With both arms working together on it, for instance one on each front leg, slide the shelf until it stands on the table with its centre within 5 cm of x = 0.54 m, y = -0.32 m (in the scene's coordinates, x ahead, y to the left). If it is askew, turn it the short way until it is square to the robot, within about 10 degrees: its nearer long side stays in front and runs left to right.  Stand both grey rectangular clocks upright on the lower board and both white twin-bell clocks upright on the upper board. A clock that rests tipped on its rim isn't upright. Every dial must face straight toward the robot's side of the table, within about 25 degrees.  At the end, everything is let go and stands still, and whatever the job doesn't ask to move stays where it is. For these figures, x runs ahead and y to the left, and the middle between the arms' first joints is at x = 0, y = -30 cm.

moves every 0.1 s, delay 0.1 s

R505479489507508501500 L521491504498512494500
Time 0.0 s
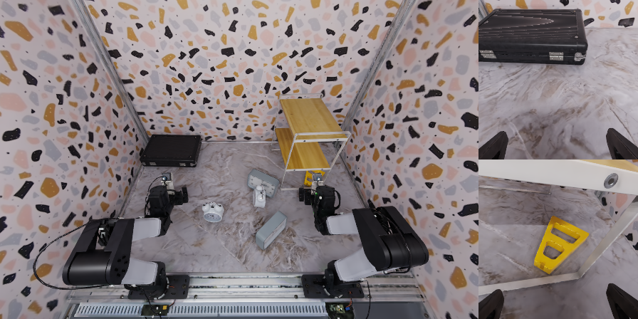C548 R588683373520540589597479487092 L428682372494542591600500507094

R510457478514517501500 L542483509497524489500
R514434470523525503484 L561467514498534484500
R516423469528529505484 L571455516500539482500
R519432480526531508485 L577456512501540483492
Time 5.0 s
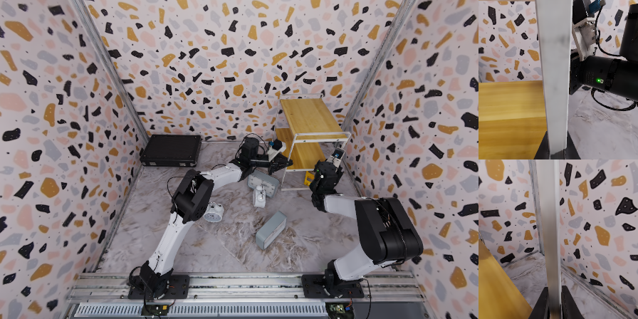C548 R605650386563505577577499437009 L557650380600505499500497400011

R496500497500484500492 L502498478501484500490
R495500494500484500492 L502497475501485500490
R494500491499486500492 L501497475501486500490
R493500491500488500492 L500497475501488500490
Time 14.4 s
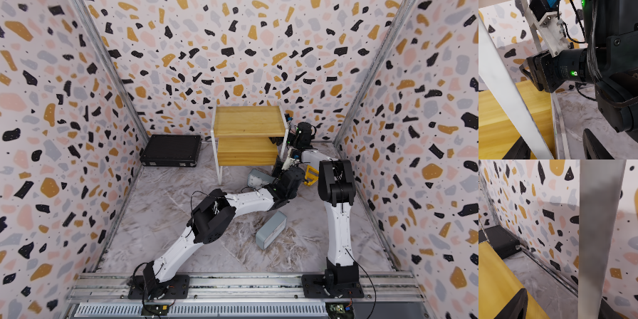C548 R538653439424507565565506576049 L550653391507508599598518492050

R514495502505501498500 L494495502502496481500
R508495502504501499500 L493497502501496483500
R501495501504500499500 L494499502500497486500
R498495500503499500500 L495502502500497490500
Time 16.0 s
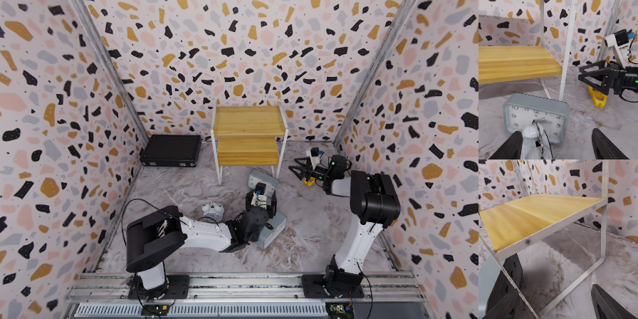C548 R563671389416514553555517582065 L525657345541512590591485461071

R485526441505494494500 L480505428498523490510
R481527446505495493500 L480508428498523491506
R477525459505497493500 L481514432497521492500
R473522470505498493500 L481518435497520494500
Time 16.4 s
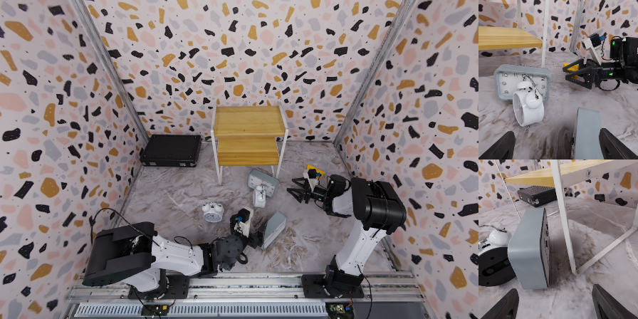C548 R558684369414519548551517584066 L516665322560513579579482442080

R474513488504500494500 L487524446498517498500
R479509500502502496500 L491529456498514501500
R491504507501503498500 L501530476500508503500
R500500506499503500500 L508531491501504506500
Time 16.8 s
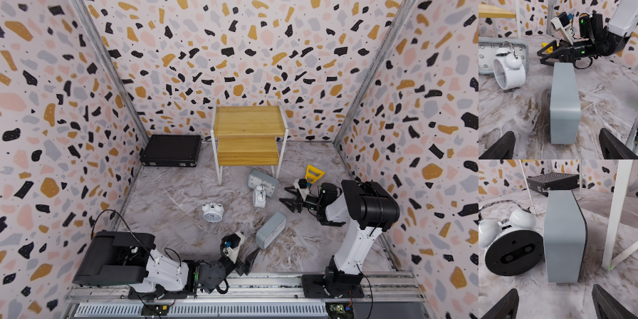C548 R550687365414522546549511586066 L512677306572519567569485429080

R504499505498502501500 L511519501501501504500
R503499504497502501500 L513505505501500501500
R502499503 L513492504501500496500
R502499503 L511492501500501496500
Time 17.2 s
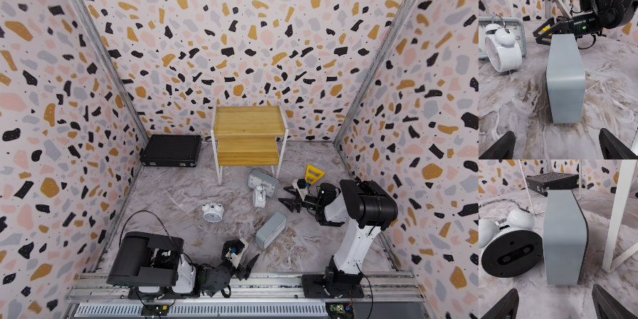C548 R550687366414521546549511586066 L514685307570523568571491430080

R502499503 L507495498
R502499503 L506494498
R501499503 L506494498
R501499503 L506495498
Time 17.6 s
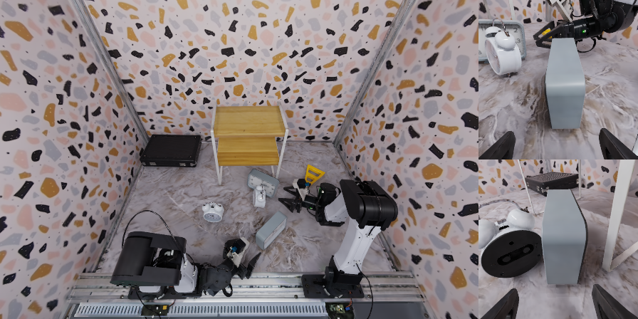C548 R550687366414522546550513586066 L514684307570522568571490430080

R501498502 L506495498
R501498502 L504496498
R501498501 L502497498
R500497501 L501498499
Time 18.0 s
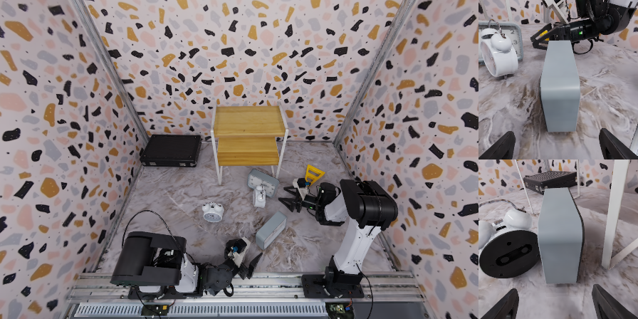C548 R550688366414522547550515585066 L515684307571522567570489429080

R500497501
R500497501
hold
hold
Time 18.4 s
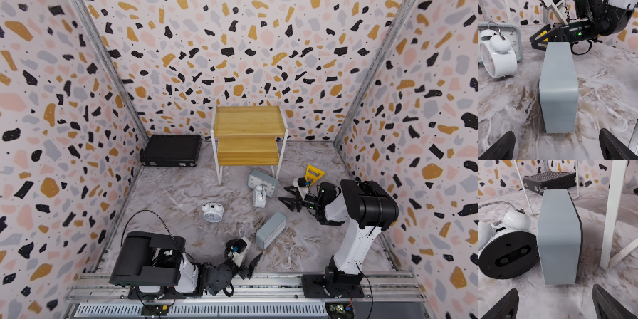C548 R550687366415522547551514585066 L515683307571521567570488429080

hold
hold
R485504513501499500500 L512505509
R469508525501498500500 L524508518
R464511526 L528511523
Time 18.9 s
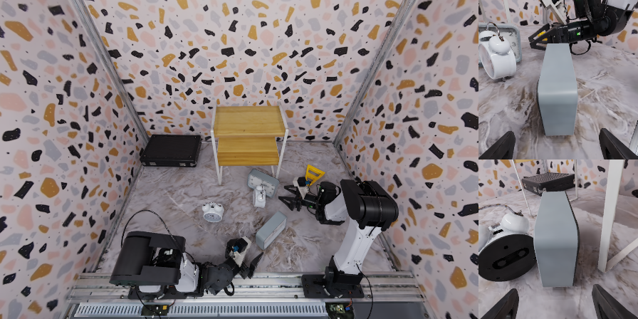C548 R549687369415522547551512585066 L517683308571521567570488430080

R466514518 L525511520
R479513509 L518507514
R486511506 L515506511
R493509502 L511505508
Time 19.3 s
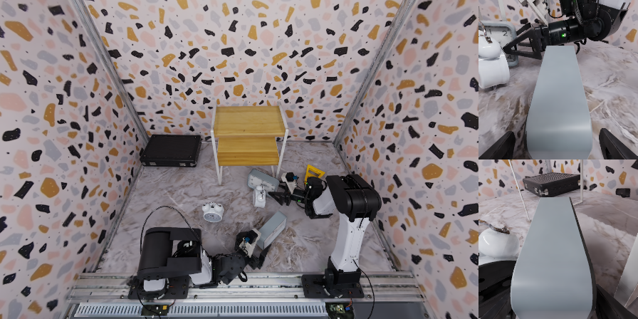C548 R539689375414522546549512586066 L525686316570522568571489430080

R498508498499500500500 L508506507500501500500
R500507497499499500494 L504504503
R499508497499499500494 L500503500
R498508496499499500460 L498504499500500500480
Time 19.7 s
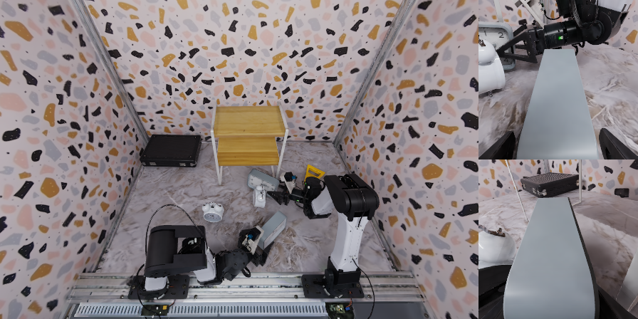C548 R538689375414521546549512586061 L527686317570522568571489430080

R497508496499499500460 L498504500500500500480
R498508496499499500460 L498504499500500500489
R498508496499499500460 L498504499
R499507497499499500460 L498504499
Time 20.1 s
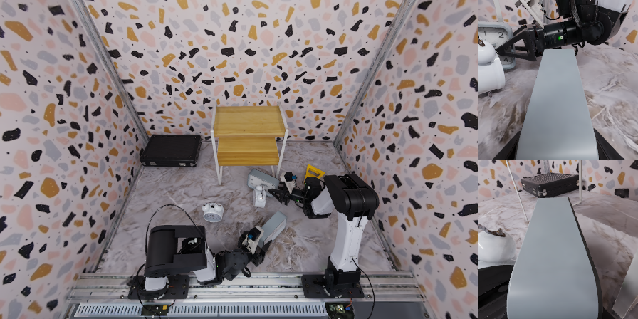C548 R538689375414521546549512586041 L527686317570522568571489430061

R499507497498499500460 L498504499
R500507497 L498504499500500501460
R500507497497500499490 L498504499500500501460
R500507497497500499490 L498503499500500501460
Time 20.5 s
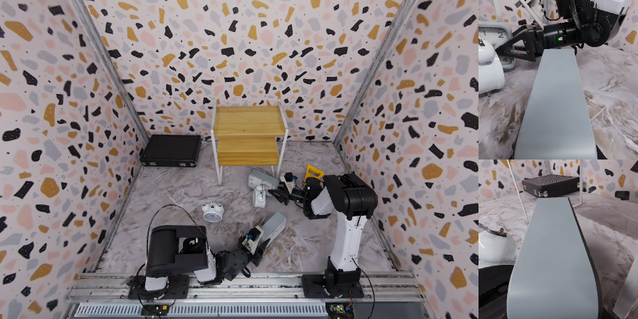C548 R538689375414520546549511587041 L527686317571521567570488430042

R500507497497500499490 L498503500500500501460
R500507497497500499490 L498503500500500501460
R506498497496499499490 L499503500
R512489496495499499490 L499503500
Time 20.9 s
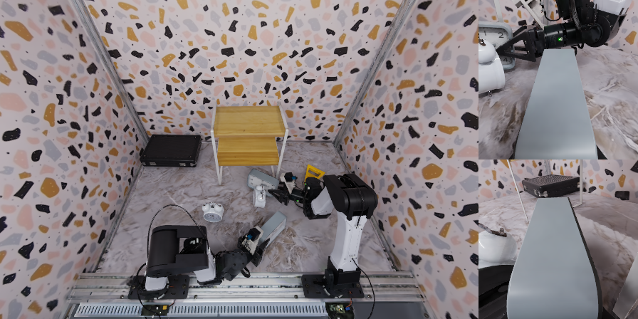C548 R538689375414520546549511587041 L527686317571521567570488430042

R521488490496498499490 L496485500501506502490
R529490485498498500490 L493467500502513502490
R532489482502498501490 L481447504505521500490
R532487481504498501490 L475430507507526495490
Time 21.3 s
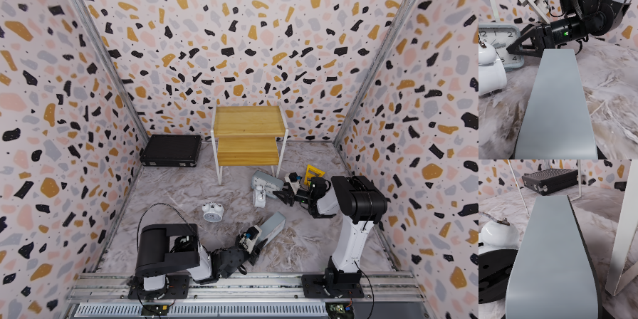C548 R546689372414524545549515586041 L523682318575524562565491424042

R534484478507498501490 L466426510508526493490
R536480475510497501490 L461432508507526495490
R540474467513497503490 L455443507505524498490
R541466461516496505490 L451453506503523501490
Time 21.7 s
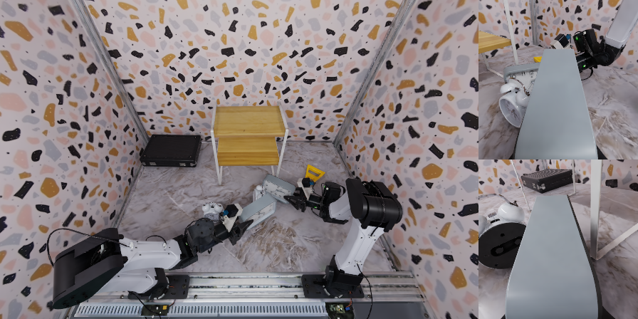C548 R557689365415523547551516585041 L508661328583514554555492417042

R535461467514497506490 L448461506501522503490
R528456477513497506490 L446458508501522502490
R527451492507501505490 L442457507502521501490
R529446504501504504490 L440458505503520500490
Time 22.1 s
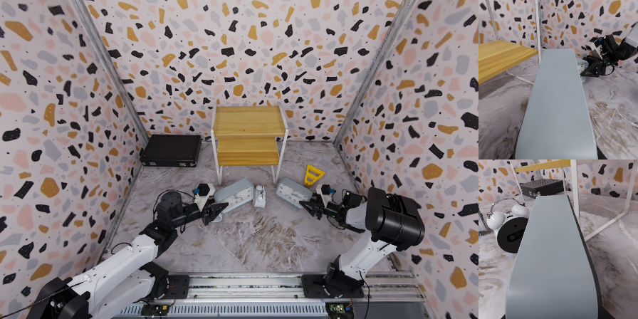C548 R572682357417518554556515581041 L483650340586517548550492414042

R533431528498508501490 L440466502502516498490
R532420545495510498490 L440473501500512497490
R517419557496507498490 L442481510498502500490
R503422562497504498490 L444483522498494504490
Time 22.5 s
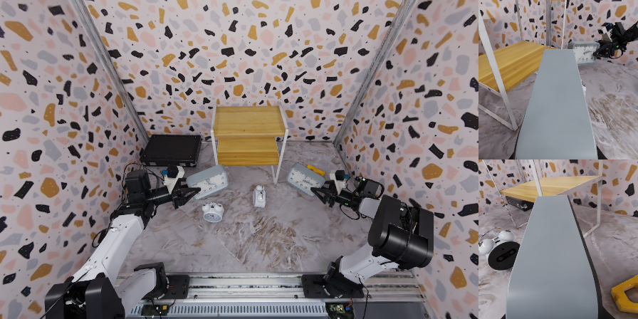C548 R583663370424522561565516574041 L458644350585520548551489415042

R479433556499494500490 L450484542499486505490
R467444551500488501490 L453484561499480506490
R469462535501487501490 L470482571501482502490
R474473520503487501490 L484476576504485498490
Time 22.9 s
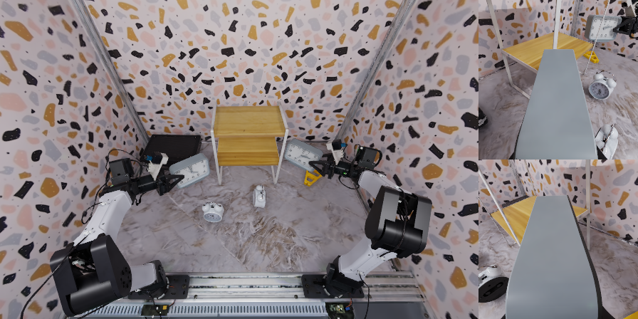C548 R577650386420524555559517579041 L444645363576528559563487424042

R489479505506493500490 L508474567507498495490
R499479498509497500490 L527472557509510493490
R501475496510498500490 L525471539510512495490
R500474496510498500490 L519470522509511496490
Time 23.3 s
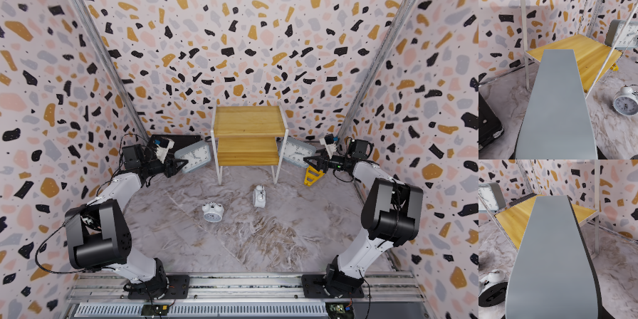C548 R573651390417526550555521581041 L447648386576528559564482426042

R499474496510498500490 L511468506509508497490
R499474496510498500490 L507468500509507497490
R499474496510498500490 L505472498508506497490
R498474496510498500490 L505474498507505497490
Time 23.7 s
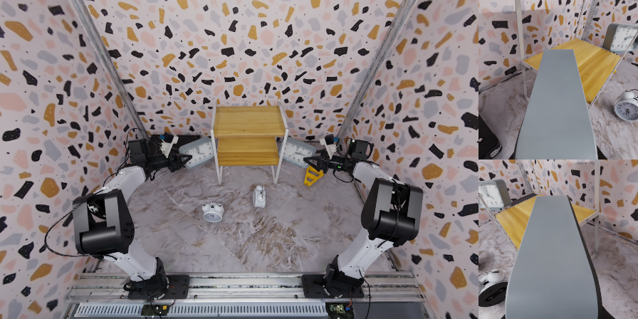C548 R573651390417526550555520581041 L448646388578526557562482424042

R498474497509498500490 L504474498507505498490
R499476498508498500490 L504474499507505498490
R499483499506498500490 L503477499507504498490
R500490501503499500490 L502485498504503499490
